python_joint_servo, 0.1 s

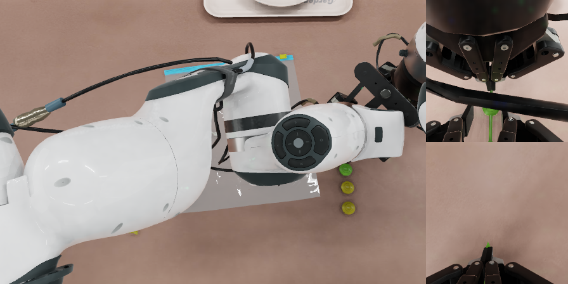R joints 20 9 11 -150 -3 159 85, 373 -295 49, 0 0 -100, -78 -63 0, 2. L joints -81 60 17 -82 11 178 -36, 350 -259 45, 41 -51 -76, -78 -63 0, 40. Camera -1 0 865, 35 3 -94, 3 -100 -2
right.servo_j([0.348, 0.165, 0.189, -2.611, -0.058, 2.781, 1.489])
right.gripper.move(0.002)
left.servo_j([-1.411, 1.048, 0.299, -1.433, 0.192, 3.098, -0.627])
left.gripper.move(0.040)

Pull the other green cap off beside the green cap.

right.servo_j([0.348, 0.181, 0.188, -2.600, -0.057, 2.783, 1.488])
right.gripper.move(0.000)
left.servo_j([-1.405, 1.067, 0.297, -1.387, 0.192, 3.073, -0.623])
left.gripper.move(0.039)
